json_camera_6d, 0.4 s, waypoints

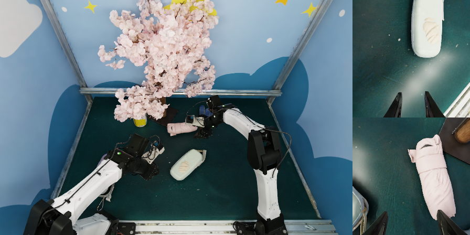R 99 71 997, -59 42 69, 2 -85 53, 69. L -94 223 812, 41 38 83, 74 39 -55, 30. Camera 891, 3 -63 -78
{"right": {"position": [0.099, 0.071, 0.997], "rotation": [-0.808, -0.325, -0.491, 0.019, -0.848, 0.530], "gripper": 0.069}, "left": {"position": [-0.094, 0.223, 0.812], "rotation": [0.531, -0.838, 0.123, 0.742, 0.390, -0.546], "gripper": 0.030}}

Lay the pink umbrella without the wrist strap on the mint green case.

{"right": {"position": [0.092, 0.037, 1.002], "rotation": [-0.771, -0.178, -0.611, -0.103, -0.913, 0.395], "gripper": 0.078}, "left": {"position": [-0.094, 0.223, 0.812], "rotation": [0.531, -0.838, 0.123, 0.742, 0.390, -0.546], "gripper": 0.030}}
